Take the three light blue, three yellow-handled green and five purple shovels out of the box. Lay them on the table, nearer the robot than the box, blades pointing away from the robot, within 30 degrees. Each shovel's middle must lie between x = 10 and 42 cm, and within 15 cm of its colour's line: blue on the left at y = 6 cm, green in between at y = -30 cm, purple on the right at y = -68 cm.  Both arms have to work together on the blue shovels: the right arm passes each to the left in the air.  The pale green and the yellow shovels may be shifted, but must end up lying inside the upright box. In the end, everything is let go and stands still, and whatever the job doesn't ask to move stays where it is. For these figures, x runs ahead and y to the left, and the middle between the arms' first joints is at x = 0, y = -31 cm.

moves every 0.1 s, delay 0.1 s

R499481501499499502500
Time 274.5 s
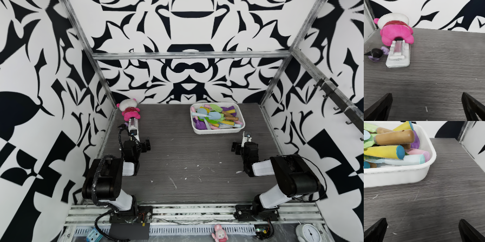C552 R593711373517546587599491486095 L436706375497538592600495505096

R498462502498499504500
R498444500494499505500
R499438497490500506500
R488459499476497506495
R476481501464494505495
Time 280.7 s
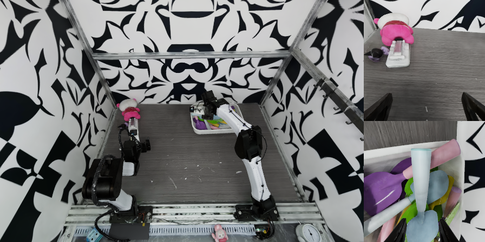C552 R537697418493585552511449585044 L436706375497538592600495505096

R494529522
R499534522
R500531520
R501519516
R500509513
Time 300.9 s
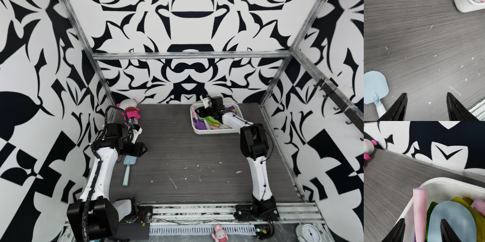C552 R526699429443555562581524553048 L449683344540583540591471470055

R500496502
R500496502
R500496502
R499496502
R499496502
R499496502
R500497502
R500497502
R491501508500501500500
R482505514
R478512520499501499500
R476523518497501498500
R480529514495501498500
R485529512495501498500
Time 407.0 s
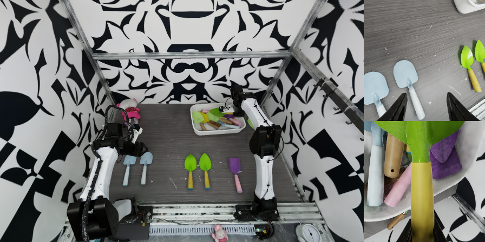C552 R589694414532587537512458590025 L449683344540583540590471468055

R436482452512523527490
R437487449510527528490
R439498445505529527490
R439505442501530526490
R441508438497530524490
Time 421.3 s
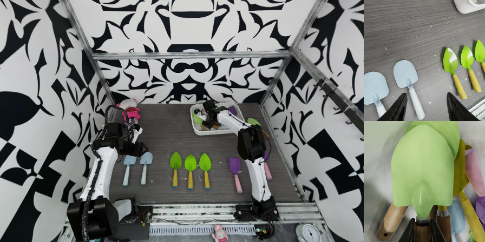C552 R542713410496590543558467575022 L449683344540583540590471468055

R505497509503502503490
R505497507502502503490
R504497506502502503490
R503497506502502502490
R502497505502502502490
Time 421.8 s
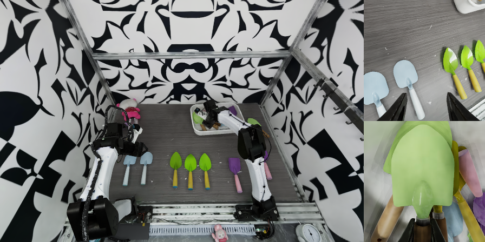C552 R543713412496589545559466573022 L449683344540583540590471468055

R502497505502502502490
R502497505502502502490
R502497505502502502490
R502497505502502502490
R502497504
R502497503
R501498502
R500498501
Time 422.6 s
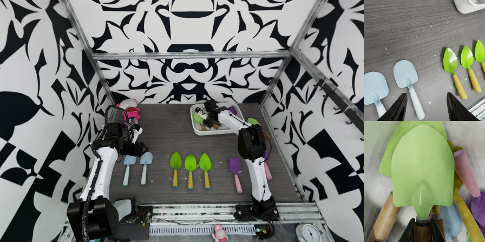C552 R544713413496589546561466572022 L449683344540583540590471468055

R500498501
R500498501
hold
hold
hold
R499498500
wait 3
R499498500500499501514
R500499500500499500513
R500498500500499500512
hold
hold
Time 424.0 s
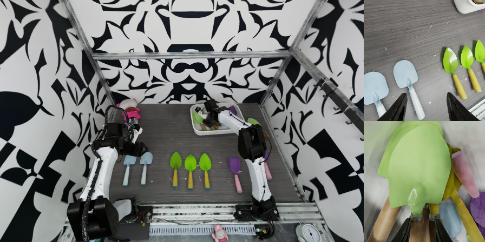C552 R543712413495588546561466571034 L449683344540583540590471468055

hold
R500481491500501500500
R500463483500502501500
R501449484502513507500
R502439488504525514500
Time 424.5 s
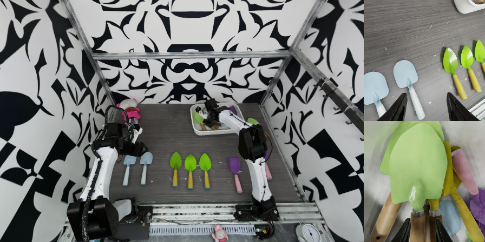C552 R544709412495589546563467570034 L449683344540583540590471468055

R501447493505534520500
R500458495503540523500
R504469498502544525500
R508473502502546526500
R511477508503547527500
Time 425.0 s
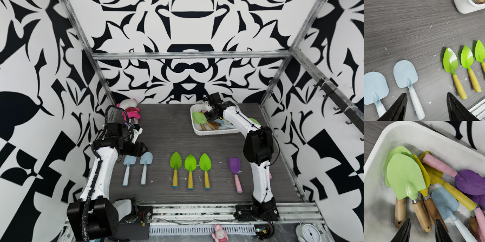C552 R545695411494586551592485537034 L449683344540583540590471468055

R513478514505547528500
R514487518505547528500
R516499520504548527500
R515502522504547527500
R514505523504547527500
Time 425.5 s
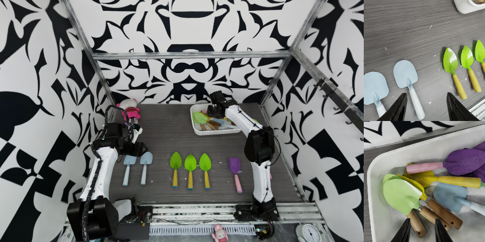C552 R549692414495584555597517483034 L449683344540583540590471468055

R514508523504546527500
R516509523504546528500
R517508524505546528500
R517507525506546528500
R517508526506546528500
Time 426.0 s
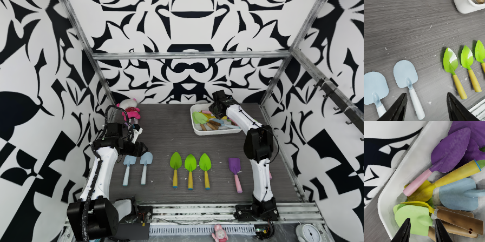C552 R553695420497581558568544441034 L449683344540583540590471468055

R517510526506545528500
R517515528506544528500
R518519529506543527500
R513527529504532520500
R509532527503520512500
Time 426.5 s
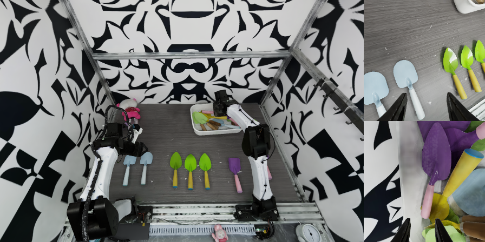C552 R558700430501578563506562422034 L449683344540583540590471468055

R502527515500510505500
R496519503498503501500
R495507500
R496502500
R498502501
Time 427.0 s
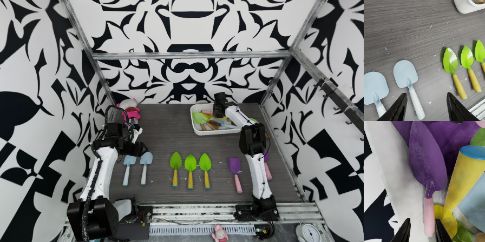C552 R559707434502578562492562422034 L449683344540583540590471468055

R498502501
R498502500
R497502500
R497503500
R498503500
R499503500
R498503500
R498503500
R498503500
R498503500
R499510504498494504500
R501516507497488509500
R499521512498486510496
R502524517499487509500
R499527516498490505500
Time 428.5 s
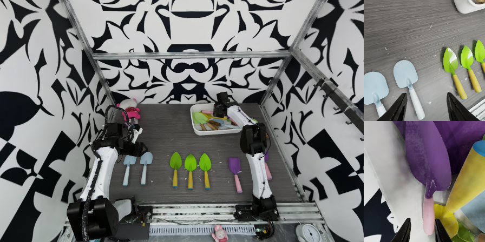C552 R559710436490579560493560420032 L449683344540583540590471468055

R492528511497492502500
R491525507497495500500
R492523504497496500500
R493521504497497499500
R494520506498498499500
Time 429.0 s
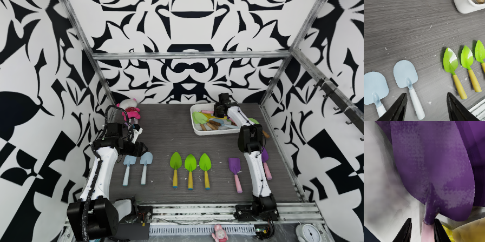C552 R559717441484579559494558419031 L449683344540583540590471468055

R495517503498498498500
R496513500498498498500
R495500497501498499500
R494491497503498499500
R494492496503498499491
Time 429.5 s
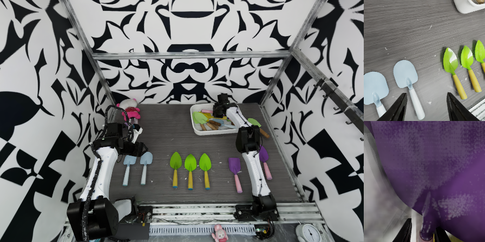C552 R559721443483580558494558419031 L449683344540583540590471468055

R494492495502498499491
R494491496502498499474
R494490498502498499478
R494489499502498499484
R494489499502498499484
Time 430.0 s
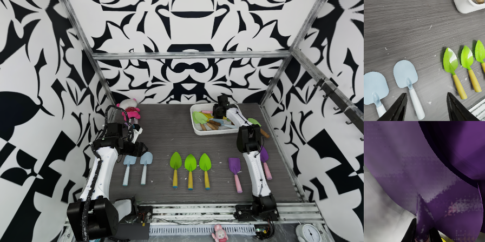C552 R558722442483579559494559419017 L449683344540583540590471468055

R494488499502498499484
R496497498500499497490
R498505497499500496490
R498505497499500496490
R498504497499500497490
R498504497499500497490
R498504497499500497490
R498504497499500497490
R498504497499500497490
R498504497499500497490
R499504497499500497490
R499505497
R499505496
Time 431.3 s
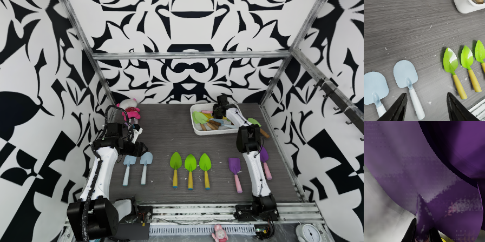C552 R558722442485579559494559420017 L449683344540583540590471468055

R499505496
R499505496
R499505496
R504490491
R509474486498498499490
R511463481498498499490
R512453480
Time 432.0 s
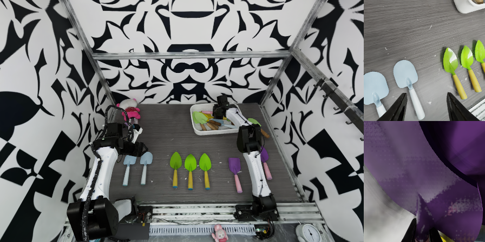C552 R558721441485580559494559419017 L449683344540583540590471468055

R511434488504498502490
R509418496508498504490
R505428501507498504490
R503444502504498504490
R501462503503499503490
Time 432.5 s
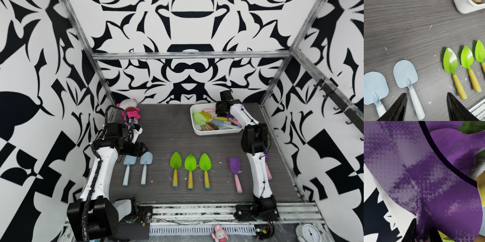C552 R561707435486582556497556417017 L449683344540583540590471468055

R502477501502500501490
R502489500
R504490502
R504488504503501502490
R504488505503501502490
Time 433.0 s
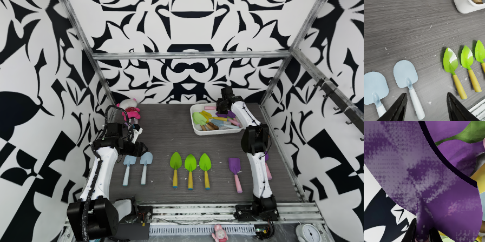C552 R561702434486582556497556417017 L449683344540583540590471468055

R504488505503501502490
R504488505503501502490
R504487506503501502490
R504487506504501502490
R504487507504501502490
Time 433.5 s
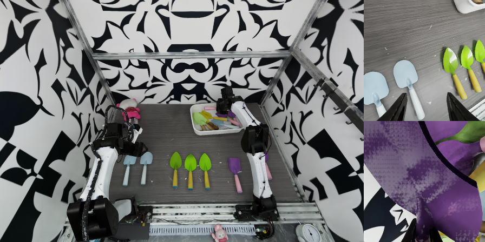C552 R561702434486582555497555417017 L449683344540583540590471468055

R504487507504501502490
R504487507504501502490
R504488507504501502490
R504488507504501502490
R509480490501493498490
R515472474498486495490
R521467453494476489490
R525455444494469487490
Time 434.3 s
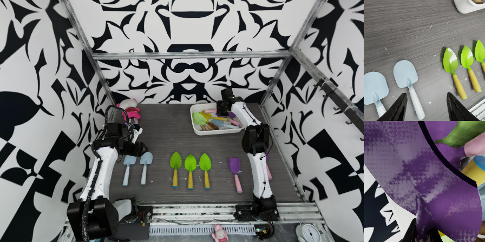C552 R562704428486586549507550414017 L449683344540583540590471468055

R530451435494463486490
R531457428492458486490
R530472420488454488490
R529483417486452490490
R528494415485451494490
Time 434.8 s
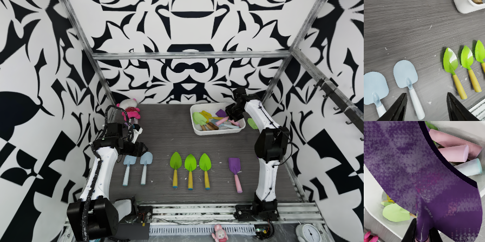C552 R572692405486593533548535420017 L449683344540583540590471468055

R527499415485451497490
R525504417487452502490
R523508419489453506490
R521513422491456511490
R520515425492459515490
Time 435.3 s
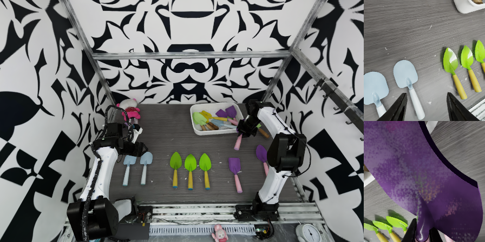C552 R586698370483599498590515458017 L449683344540583540590471468055

R518518437496464517490
R516520447500469518490
R508527463501477517490
R502534477502484515490
R497533493503491512490
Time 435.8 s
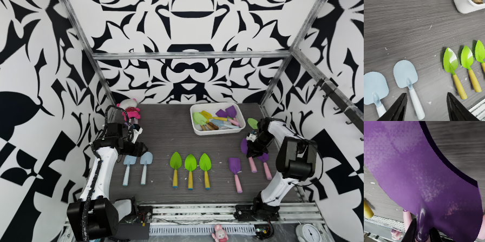C552 R595709346474594478597524490017 L449683344540583540590471468055

R495533500503496510490
R496525504503500508490
R496516504503502507490
R497504505502503505490
R498497504501503503490
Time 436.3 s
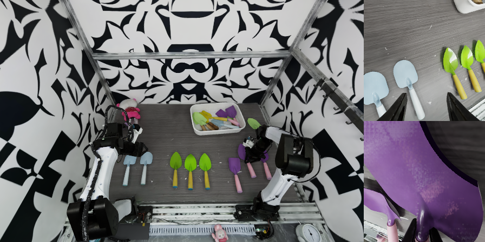C552 R595722343472593477596529501017 L449683344540583540590471468055

R497495501500503503490
R497495501499503503490
R498495501499503503490
R498495501499504504490
R498495501499504504490
R498495501499504504490
R497495501499503504490
R497495501500503504490
R497495501499503504490
R497495501499503504490
R497495501499503504490
R497495501499504504490
R498495501499504504490
R497496500499503504490
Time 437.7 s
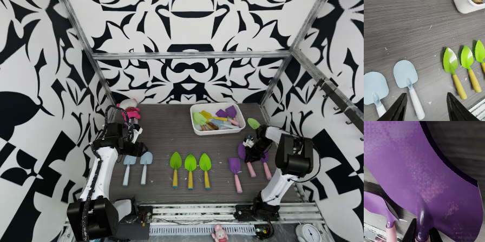C552 R595722344473594478596528502017 L449683344540583540590471468055

R496496499499503504490
R496496498499503504490
R496496498499503504518
R496496498499503504518
R496496498499503504516
R496496498499503504500
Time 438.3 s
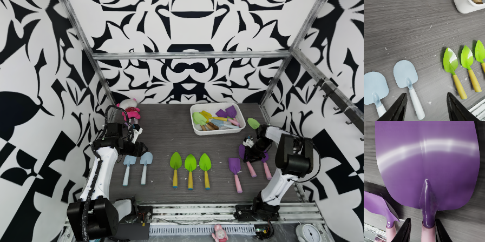C552 R596722345473594478596528502033 L449683344540583540590471468055

R497496498499503503500
R498497498499502503500
R504479503501501501500
R509461506503501500500
R511444507506502496500
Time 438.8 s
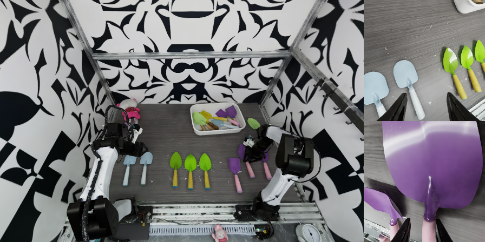C552 R595719345470593478595531499034 L449683344540583540590471468055

R510435502507502492500
R496433511511497489500
R485437523514493487500
R473454546516490487507
R469470561517491488507
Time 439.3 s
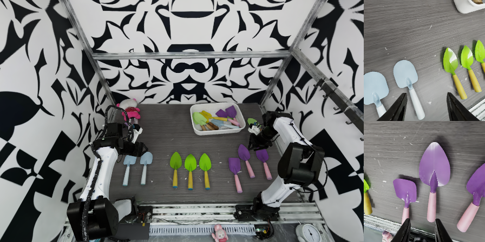C552 R595695354479598494597522508035 L449683344540583540590471468055

R470476568519494489508
R471479571520497490505
R471474573523499491507
R470467576525501493505
R471467574526503495506
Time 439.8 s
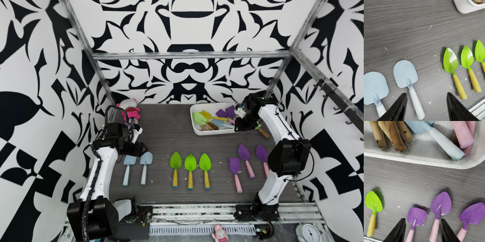C552 R579683378487598516597509523048 L449683344540583540590471468055

R473469571525504496500
R477475562522505497505
R480477557520505498500
R489486536513504500500
R496494520507503500500
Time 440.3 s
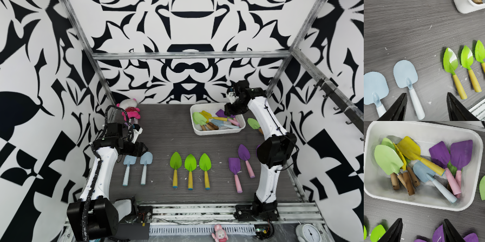C552 R568673400489591539597502524055 L449683344540583540590471468055

R501497510504502500500
R501497510504502500500
R500497510504501500500
R499497510504501500500
R499497510504501499500
R500497510504501499500
R500497511504501499500
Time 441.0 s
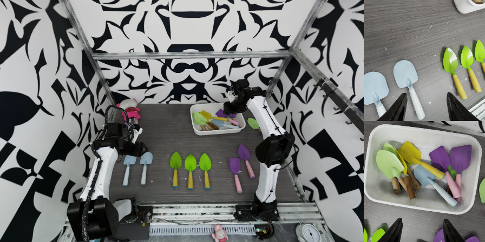C552 R567673401489591540597502523055 L449683344540583540590471468055

R500498511505502499500
R499498511505501499500
R499498511504501500500
R500498511504501500500
R500498511505501500500
R499498511505501499500
R510507514503498491500
R522516517501494483500
R530529521498487475493
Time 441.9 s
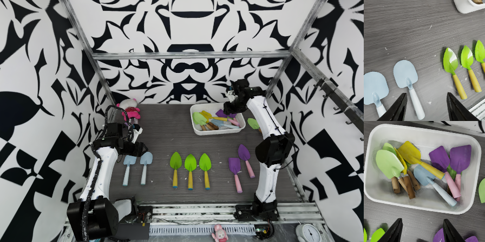C552 R568673401490591540597500524055 L449683344540583540590471468055

R536537522495481469493
R540543522492477466491
R541544522490473464495
R537543527492476468495
R534542531494479473500
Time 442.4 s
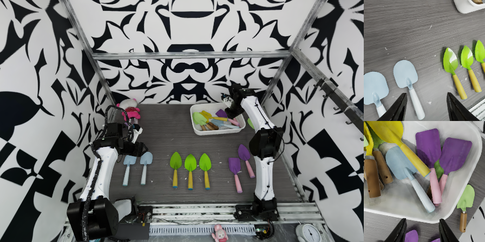C552 R577688406510595530586477546044 L449683344540583540590471468055

R526536532499486482500
R520531532502492489500
R509517523504495494500
R501507515504497497500
R498500510504498498500
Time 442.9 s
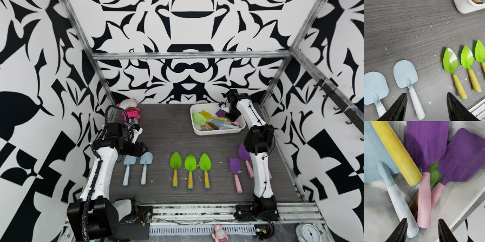C552 R585704413522594524570467564042 L449683344540583540590471468055

R499499508504499498500
R500499508504500498500
R501499508504500498500
R501499508503500498500
R501499508503500498500
R500499508504500498500
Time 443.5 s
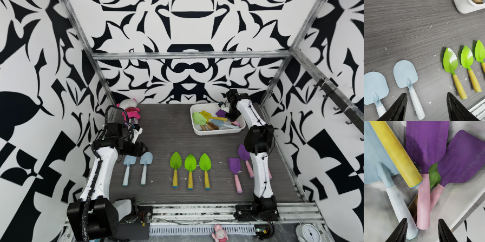C552 R585704414522594525569467564042 L449683344540583540590471468055

R501500508503500498500
R501501507503500498500
R501501506503500498500
R500501507503500498500
R501501506503500498500
R501500507503500498500
R501500506503500498500
R501500507503500498500
R501500507503500498500
R501500507503500498500
R501500507503500498500
R495511511504499500500
R490523516504499502500
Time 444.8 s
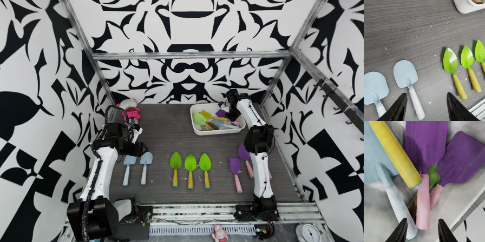C552 R585704414522594525569466564042 L449683344540583540590471468055

R496532517503499502500
R502535517502499502500
R504536514
R504534513
R506530513
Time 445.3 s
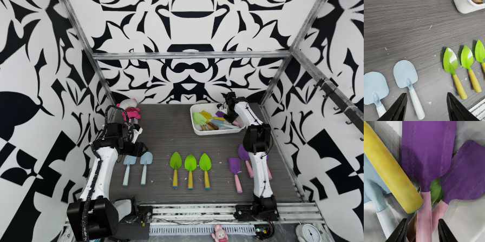C552 R584714419521594528569466564042 L449683344540583540590471468055

R507528512
R505521509
R503514507
R499504505502499501494
R497498504503499501494
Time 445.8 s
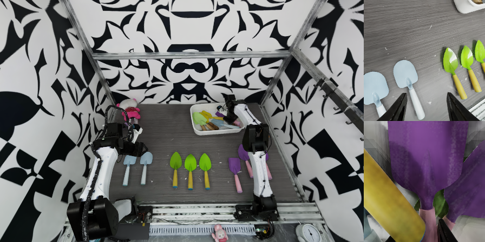C552 R586720421521594528569466564041 L449683344540583540590471468055

R496497504504500501486
R495494503504500501489
R496491503504500501469
R497489503503500502474
R497490502503500502480
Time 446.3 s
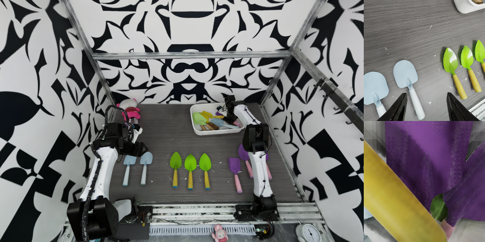C552 R586721422522593529568464564021 L449683344540583540590471468055

R497490501502500502480
R496491501502500502480
R494472499503500502490
R492452496504500502490
R492438492505500502490
R492426490506501502490
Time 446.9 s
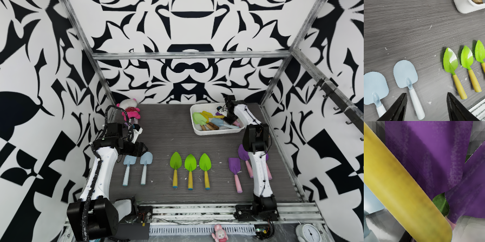C552 R586720420521594527568466565021 L449683344540583540590471468055

R493425484506501502490
R495431477505501502490
R497441475503501502490
R498450475
R501471489502502500490
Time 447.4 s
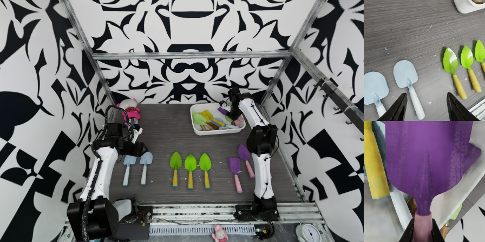C552 R585699413521594528568465564021 L449683344540583540590471468055

R503488498502502499490
R503494503503501499490
R502493504503501499490
R501493504503501499490
R501493504503501499490
R501493504503501499490
R502493505504501499490
R502493505504501499490
R502493505504501499490
R501493504503501499490
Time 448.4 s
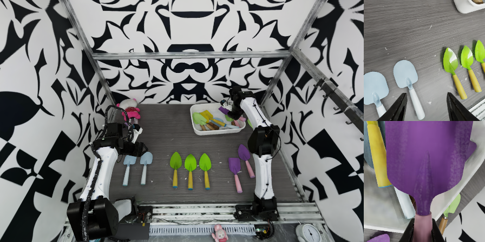C552 R586696411521594527568466564021 L449683344540583540590471468055

R501493504503501499490
R501493504503501500490
R501494504503501500490
R501494504503501500490
R500494504503501500490
R500494504503501500490
R500494504503501500490
R500494504503501500490
R500494504503501500490
R505490491504500501490
R511487477505499503490
R517488457503498504490
R521484450505498505490
R525487447506498505490
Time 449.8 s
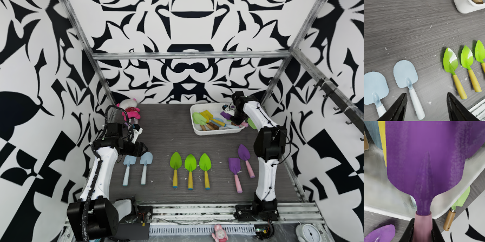C552 R589698399521595524569468565021 L449683344540583540590471468055

R525495442505497505490
R527503439503498505490
R528506438502499506490
R531507439502502506490
R532508439502504506490
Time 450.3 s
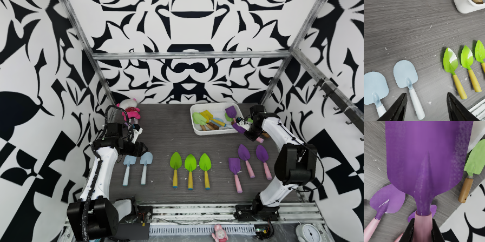C552 R603698371518595524573471562021 L449683344540583540590471468055

R533509439502506505490
R533511438502508505490
R534513439502511506490
R535514439501514506490
R536515439502517506490
